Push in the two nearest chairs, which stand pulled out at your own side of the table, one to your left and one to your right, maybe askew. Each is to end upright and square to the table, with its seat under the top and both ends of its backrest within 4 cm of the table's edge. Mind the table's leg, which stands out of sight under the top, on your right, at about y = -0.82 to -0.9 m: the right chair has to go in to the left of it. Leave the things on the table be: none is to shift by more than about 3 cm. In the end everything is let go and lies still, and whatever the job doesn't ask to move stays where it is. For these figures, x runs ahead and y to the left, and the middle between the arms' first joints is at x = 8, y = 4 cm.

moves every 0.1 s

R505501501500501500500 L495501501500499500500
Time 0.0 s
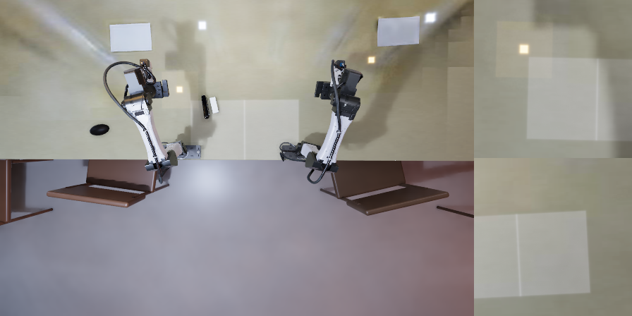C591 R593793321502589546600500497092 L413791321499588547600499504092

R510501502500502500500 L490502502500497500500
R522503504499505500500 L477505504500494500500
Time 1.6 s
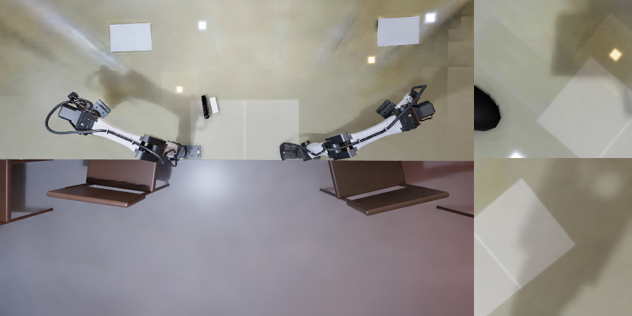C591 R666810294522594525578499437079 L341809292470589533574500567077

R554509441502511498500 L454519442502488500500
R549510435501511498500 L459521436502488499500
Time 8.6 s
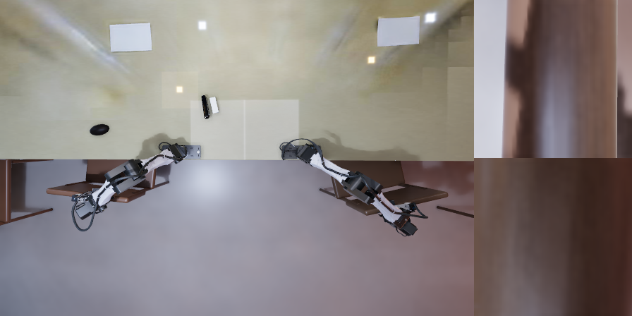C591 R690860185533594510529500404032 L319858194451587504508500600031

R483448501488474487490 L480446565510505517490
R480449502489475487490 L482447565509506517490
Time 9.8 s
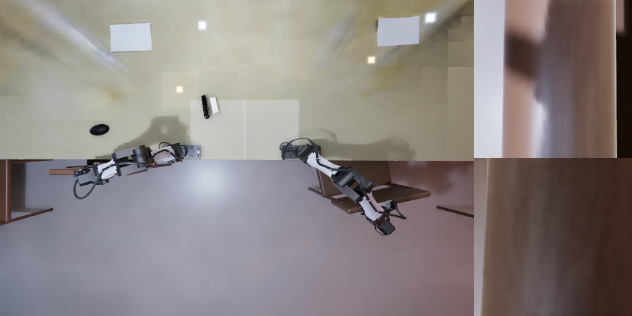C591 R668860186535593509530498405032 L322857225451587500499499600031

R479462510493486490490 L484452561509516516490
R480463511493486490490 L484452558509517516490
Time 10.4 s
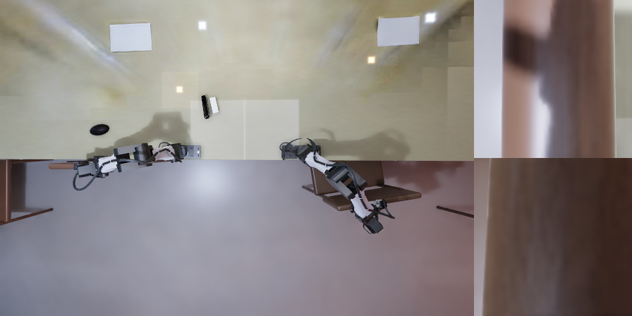C591 R656860188535593507525498403033 L322857232451587500498499600031

R483467514494486491490 L484453555513514515490
R486468513494486491490 L484453554516512515490
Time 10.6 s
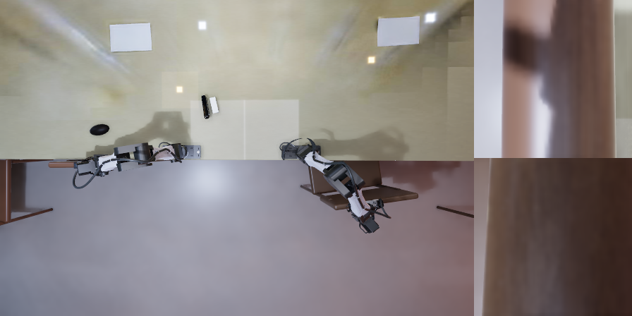C591 R653860188535593507524498403033 L322857233451587500498499600031

R487468513494487491490 L484454554518511514490
R491469513494486491490 L487460556520510512490
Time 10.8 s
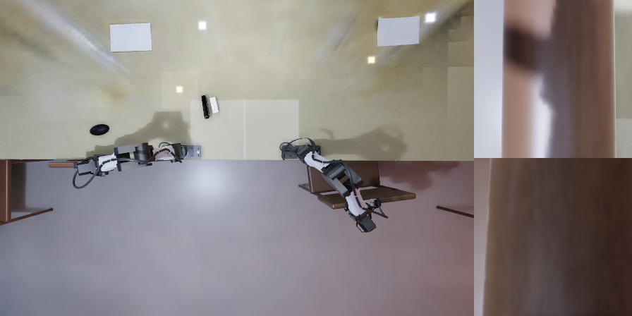C591 R649860189535594506522498402033 L322857233451587500498499600031

R493469512494486491490 L491466558521508510490
R498469511494486491490 L497478558522508506490
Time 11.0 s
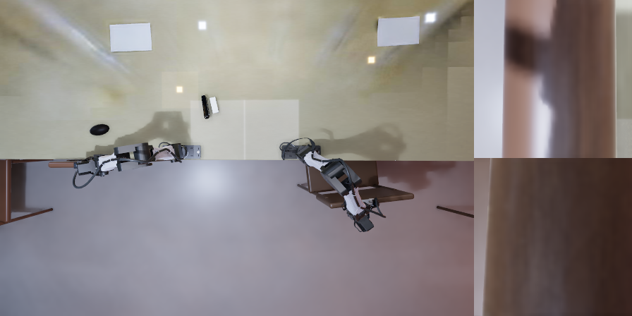C591 R647860190535594506521498402033 L322857233451587499497499600031

R501470511494485491490 L504489558522509502490
R503470511494485491490 L503488558522509502490
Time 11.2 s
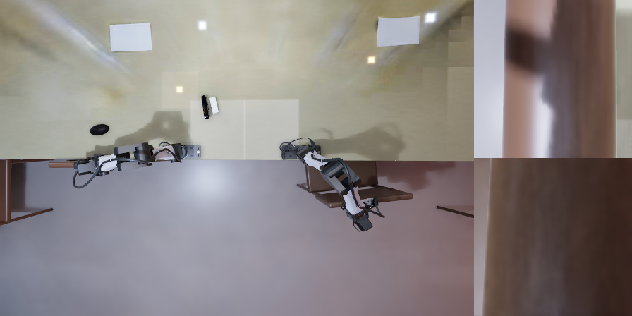C591 R646860190535594506521498402033 L322857233451587499497499600031

R505469510494485491490 L503488558522509502490
R506469509494485491490 L503488558522509502490
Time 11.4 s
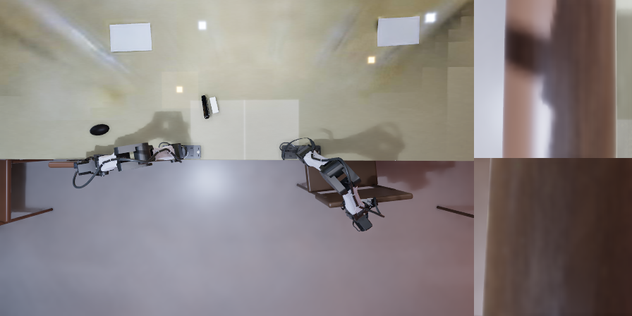C591 R646860190535594506521498402033 L322857233451587499497499600031

R506469509494485491490 L503488558522509502490
R506469509494485491490 L503488558522509502490
R506469509494485491490 L503488558522509502490
R506469509494485491490 L503488558522509502490
R506469509494485491490 L503488558522509502490
R514471509497487491490 L502491543516507502490
R521472510499490490490 L502494528510504501490
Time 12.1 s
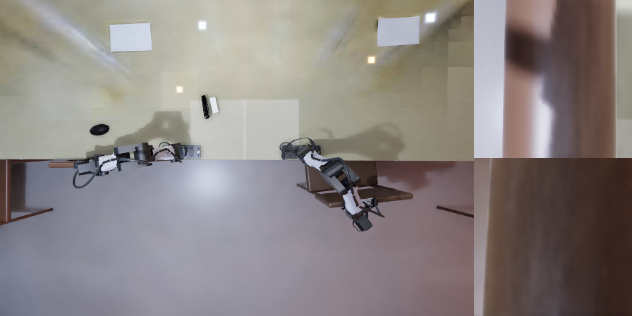C591 R646860190535594506521498402033 L322857233451587499497499600031

R521472518501493489490 L501497514504502500540
R520472526503495488490 L500500500498500499540
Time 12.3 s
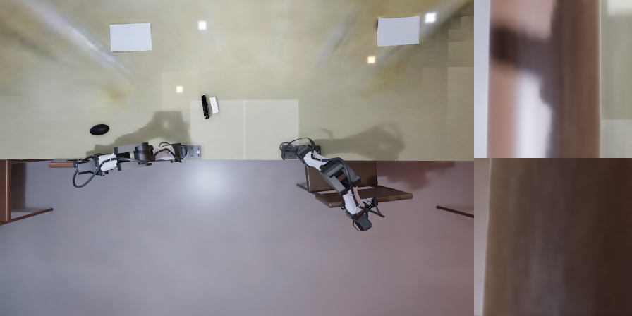C591 R646860190534594505520498402032 L322857235451587501498498600056

R520473533506498488490 L500500497498500500532
R519473541509499487490 L501500492498499500507
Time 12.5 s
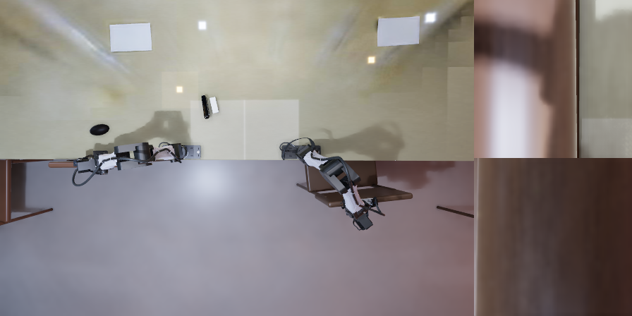C591 R646860191534594503516497401032 L322857236451587500499499600074

R518474546509497486490 L505493495
R516474550509495486490 L508487496
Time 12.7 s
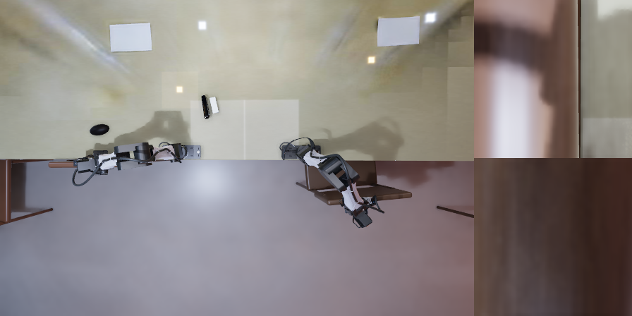C591 R644860193534594502512498401031 L323858236452588500499499600076

R515475553509494486490 L517470496
R515475554508493485490 L522452495
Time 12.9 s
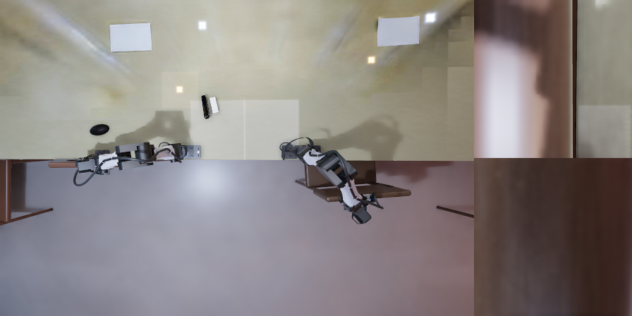C591 R643860197534594501510498401031 L327856237456590501498498600076

R514476556508492485490 L524435494498500505500
R514477557509491485490 L525431493498500506500
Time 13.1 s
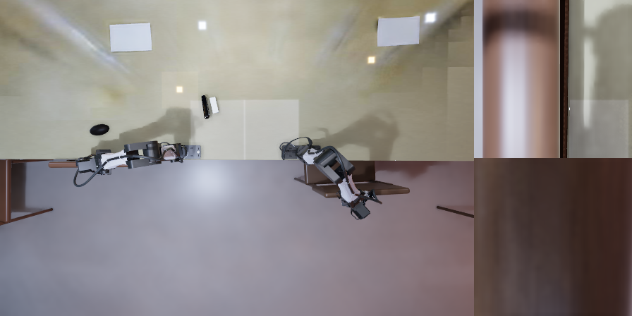C591 R641860202534594500507498400031 L333847237457590501498498600076

R514477557509490485490 L522432492498500506500
R514477557509490485490 L517432492498500508500
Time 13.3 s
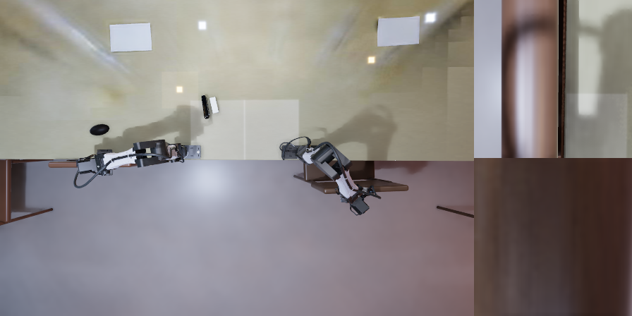C591 R640860206534594500506498400031 L338839237457590501498498600076

R513477559509489485490 L511443492498500508500
R512478560509488486490 L508454493498500507500
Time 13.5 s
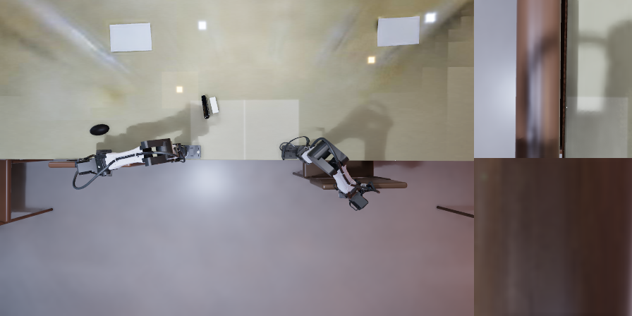C591 R638860211533594499504498400031 L340831236455590500497499600076

R513478561509487486490 L503470494499501506500
R514479561509486485490 L500479494499501505500
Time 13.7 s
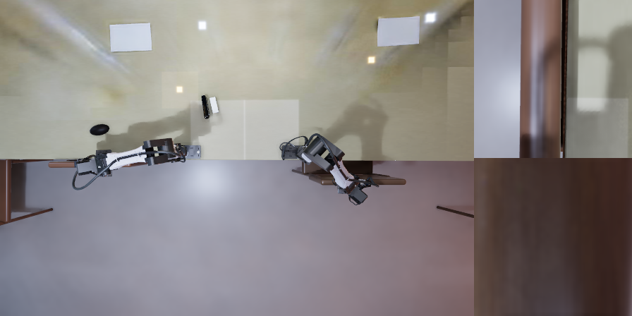C591 R637860215533594499503498400031 L341829236455589500497499600076

R516479560509485485490 L498483495499501505500
R518479559510483485490 L498483496499501505500
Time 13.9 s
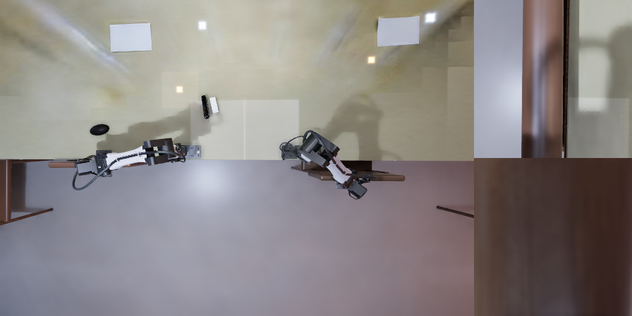C591 R635860221533594499502498400031 L341829236455589499497499600076

R520478556510483486490 L498483496499501505500
R520478554510483486490 L498483496499501505500
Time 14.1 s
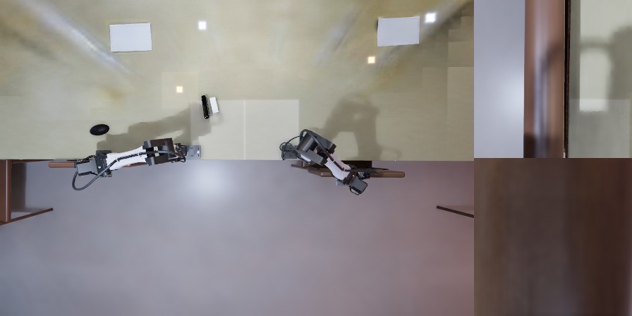C591 R635860225533594499502498400031 L341829236454589499497500600076

R520478551510483486490 L498485497500501504500
R519478550511483485490 L499490499
